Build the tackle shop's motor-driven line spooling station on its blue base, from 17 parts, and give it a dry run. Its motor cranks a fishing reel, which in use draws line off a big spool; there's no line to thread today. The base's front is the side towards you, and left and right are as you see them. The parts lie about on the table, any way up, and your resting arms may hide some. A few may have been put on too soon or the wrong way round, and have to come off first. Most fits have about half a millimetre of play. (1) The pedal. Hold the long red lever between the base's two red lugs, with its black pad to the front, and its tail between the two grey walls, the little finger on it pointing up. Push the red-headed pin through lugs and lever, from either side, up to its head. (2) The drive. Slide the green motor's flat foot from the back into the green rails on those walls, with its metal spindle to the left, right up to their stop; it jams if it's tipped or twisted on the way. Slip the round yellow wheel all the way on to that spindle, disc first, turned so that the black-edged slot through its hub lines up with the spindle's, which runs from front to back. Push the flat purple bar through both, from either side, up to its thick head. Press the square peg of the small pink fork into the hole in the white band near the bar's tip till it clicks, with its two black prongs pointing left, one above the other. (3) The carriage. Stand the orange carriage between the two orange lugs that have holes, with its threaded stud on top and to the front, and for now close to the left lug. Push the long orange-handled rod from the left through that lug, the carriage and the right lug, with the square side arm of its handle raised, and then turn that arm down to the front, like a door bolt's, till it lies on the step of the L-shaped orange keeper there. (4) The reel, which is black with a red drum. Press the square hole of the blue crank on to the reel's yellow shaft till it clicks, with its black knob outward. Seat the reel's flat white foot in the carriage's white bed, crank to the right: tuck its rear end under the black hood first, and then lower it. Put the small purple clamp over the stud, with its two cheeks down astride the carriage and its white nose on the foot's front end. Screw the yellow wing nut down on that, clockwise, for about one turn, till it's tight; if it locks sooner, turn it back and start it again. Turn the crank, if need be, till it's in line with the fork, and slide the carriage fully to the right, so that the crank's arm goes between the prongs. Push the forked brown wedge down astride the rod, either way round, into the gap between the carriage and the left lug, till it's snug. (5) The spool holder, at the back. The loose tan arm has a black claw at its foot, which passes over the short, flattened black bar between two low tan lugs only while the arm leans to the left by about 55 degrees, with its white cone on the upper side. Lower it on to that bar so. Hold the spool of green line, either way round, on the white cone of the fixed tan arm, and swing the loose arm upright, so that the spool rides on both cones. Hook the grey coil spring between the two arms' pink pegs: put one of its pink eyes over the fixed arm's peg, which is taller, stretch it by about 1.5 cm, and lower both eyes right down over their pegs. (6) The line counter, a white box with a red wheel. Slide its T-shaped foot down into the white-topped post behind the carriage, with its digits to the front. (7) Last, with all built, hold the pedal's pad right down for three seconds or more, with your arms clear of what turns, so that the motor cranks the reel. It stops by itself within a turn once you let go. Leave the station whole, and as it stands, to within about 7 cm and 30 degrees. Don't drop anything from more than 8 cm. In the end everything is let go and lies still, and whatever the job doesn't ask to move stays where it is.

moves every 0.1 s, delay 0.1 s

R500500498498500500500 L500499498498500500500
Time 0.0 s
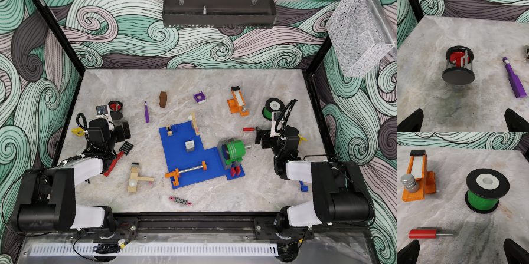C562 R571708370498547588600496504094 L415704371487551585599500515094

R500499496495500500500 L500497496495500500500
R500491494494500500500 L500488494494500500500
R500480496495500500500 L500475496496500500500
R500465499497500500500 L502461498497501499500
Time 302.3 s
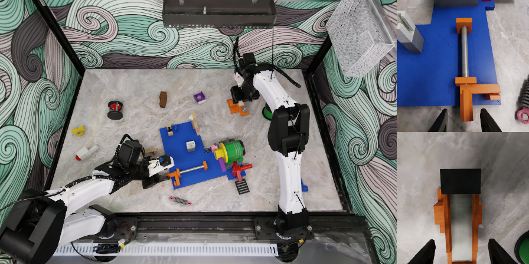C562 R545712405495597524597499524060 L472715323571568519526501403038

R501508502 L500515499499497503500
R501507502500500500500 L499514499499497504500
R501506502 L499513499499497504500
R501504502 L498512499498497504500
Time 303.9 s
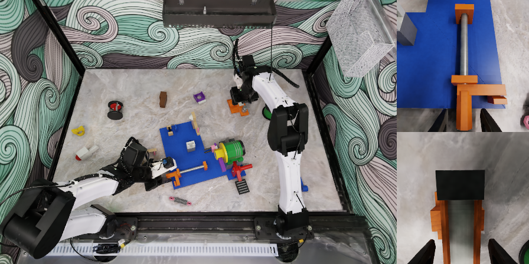C562 R545715405495597524597499524050 L472720323568571520528500404027

R499500500499499500460 L501499500500501500484
R499499500499500500468 L500499500500501500485
R499499500500500500467 L501499500500501500485
R500499500500500500467 L500499500500500500485
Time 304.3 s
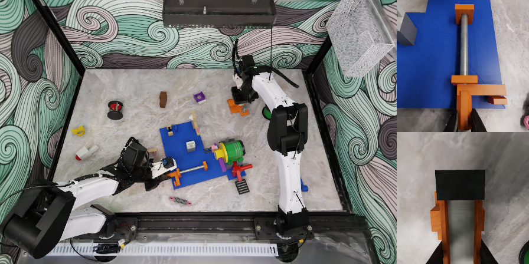C562 R545715405495597524597499524034 L472720323568571520528500404016

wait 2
R500496498499500500490 L500500497496501500490
R501493496498500500490 L500501494492501500490
R501491494497500500490 L500501491488502499490
R502488492496500499490 L500502488485503499490
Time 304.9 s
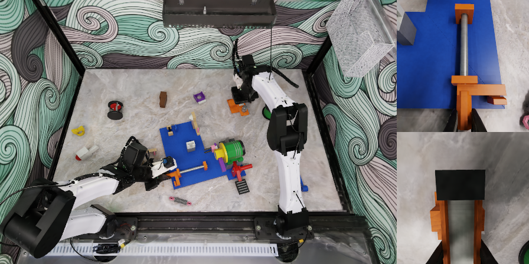C562 R545715405495597523597499524034 L472720322568571518528498404016

R494477490 L500501487480503496490
R486466490499502500490 L501500487476503494490
R476461487 L501499487476503493490
R467461483502503501490 L501499486477503494490
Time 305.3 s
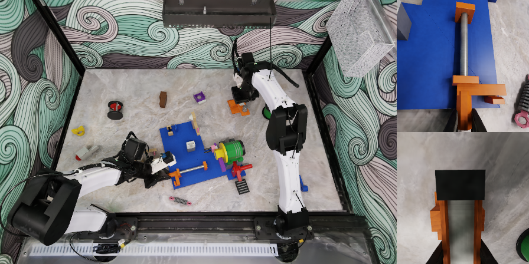C562 R544711403496598519597500524034 L472720322570571506527481406016

R465464479502503501490 L501498487479503494490
R466460476503503501490 L500498487479503495490
R469453477505503501490 L500498487480502494490
R471446478506504502490 L500497488480502494490
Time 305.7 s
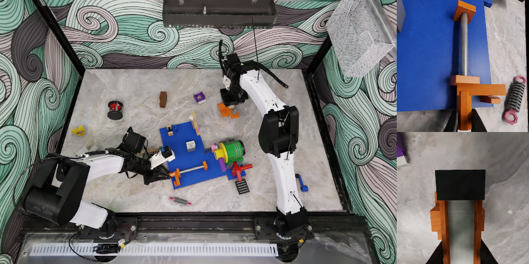C562 R532709396496599515597500525034 L472720322574567494526463411016

R472443476507504502490 L500498489482502495490
R473444474507504502490 L500498491482502495490
R473445473507503502490 L499499492484502496490
R474445471507503502490 L498499493487502497490
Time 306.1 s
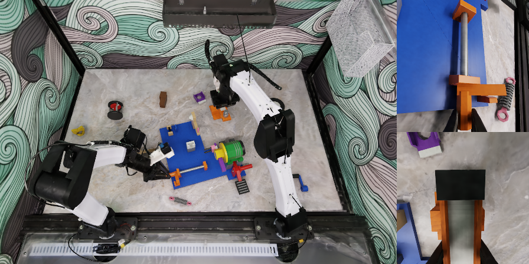C562 R522701388497599515597499525034 L472720322577562484524449418016

R476447470507503502490 L497500493491502498490
R477447470507504502490 L496500494494502499490
R479446469507504503490 L493500493496502500490
R481446467507504503490 L490500492497502500490
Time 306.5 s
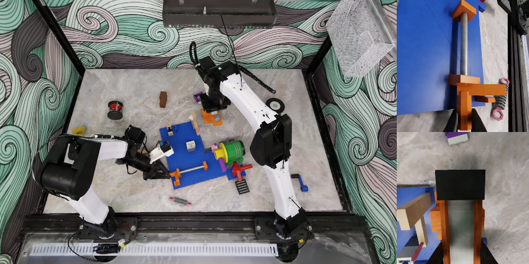C562 R512694379498599516597498526034 L472720322578559479522442422016

R483447466507504503490 L488500491
R484448464507504503490 L485500489
R485449463507503504490 L484500488499503500490
R483449461507502505490 L482500486498503500490
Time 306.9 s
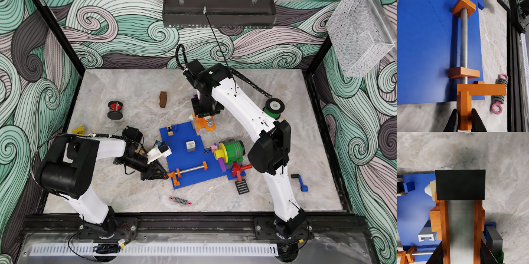C562 R505687369499599517597497525034 L470720321578559478522442422016

R485450461507503505490 L481500485498503500490
R487452462507504505490 L480499484497502500490
R489454465508504506490 L480499483496502500490
R489458463508504506490 L479499483496502500490
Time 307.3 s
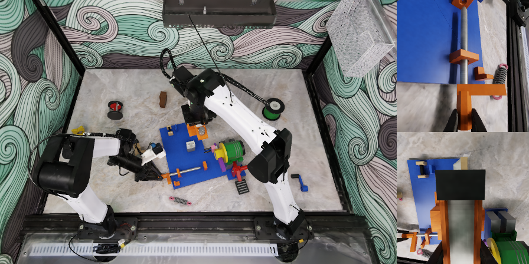C562 R497679355497598518596498527034 L464720320577560478521444420016

R490462461508503506490 L478499482496502500490
R492468459506503505490 L478499482495502500490
R490485463506503506490 L477499481495501499490
R487499470507502507490 L475499481494501500490
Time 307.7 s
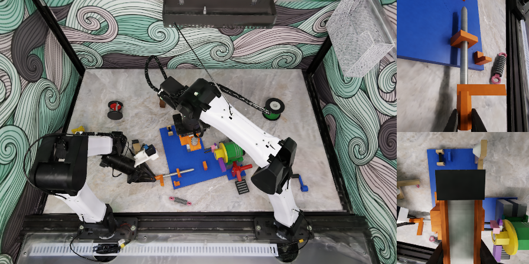C562 R492674344494598521596500528034 L458721318577560478520445419016

R489501481507503508490 L480499482494501500490
R488504490508503509490 L481498483495501500490
R490507493509503510490 L481498484495501500490
R494506494508502509490 L483498484494501500490
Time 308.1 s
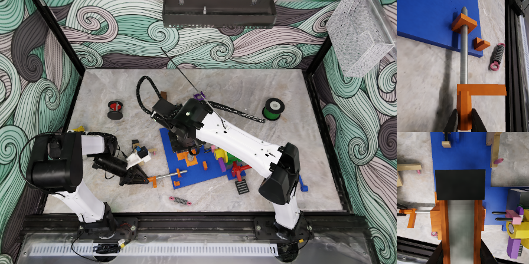C562 R489683334495598520596499529034 L451721317577560479521445419016

R498508492508502508490 L485498486493500500490
R497509491508502508490 L487498488493500500490
R500507491507502507490 L488498489493500500490
R502506491506502507490 L490498490493499500490
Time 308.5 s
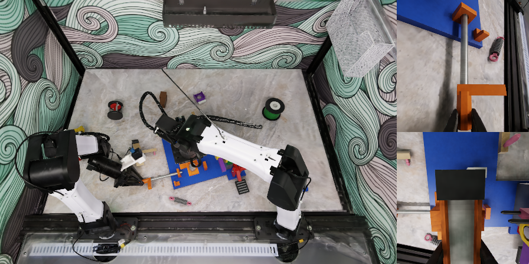C562 R491694329497598520596497529034 L447721315578559479521444420016

R502504493506502507490 L491498491494499500490
R502499496506502507490 L493497492494499500490
R502497497506501506490 L495497492494499500490
R501496498506501507490 L496497493493499500490
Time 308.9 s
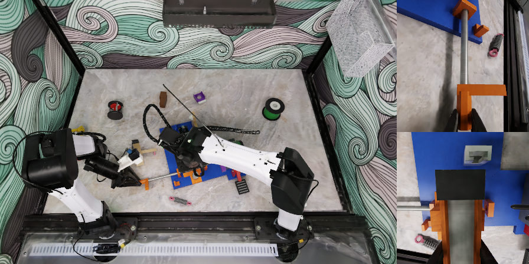C562 R493700326497598519596497529034 L445721315578559480521445419016

R502494498506501506490 L497497493493498500490
R501493498506501506490 L497497493493498500490
R499492500506501506490 L498497493493498500490
R499492501506501506490 L499497494494499500490
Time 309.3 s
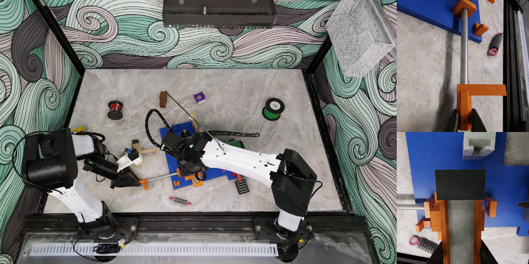C562 R495703324497598519596497530034 L444721315578559479521444420015

R500492502506501505490 L500498495495499500490
R500492502505502505490 L501498496496500500490
R501492502505502504490 L501498496
R501492501505502504490 L501498497
